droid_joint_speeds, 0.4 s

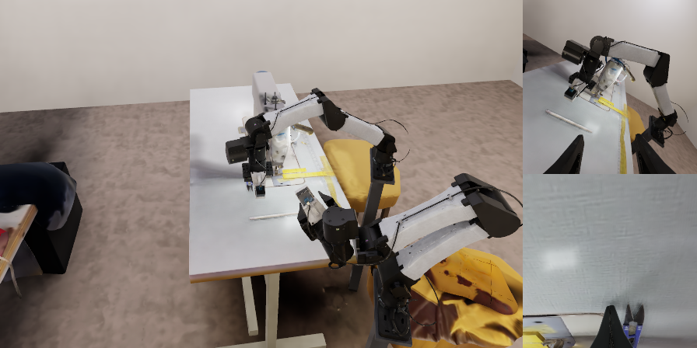R joints 30 149 133 -76 5 -77, 434 -78 16, 1 -9 -100, 96 29 -1, 0. L joints 11 52 15 28 75 -21, 233 189 219, 43 -90 -4, -77 -40 50, 54. Camera 210 951 885, 16 -78 -61, -98 -20 0

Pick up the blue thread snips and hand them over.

[0.07, 0.12, 0.30, -0.13, 0.45, -0.32, 0.63, 0.00, 0.00, 0.00, 0.00, 0.00, 0.00, 0.43]
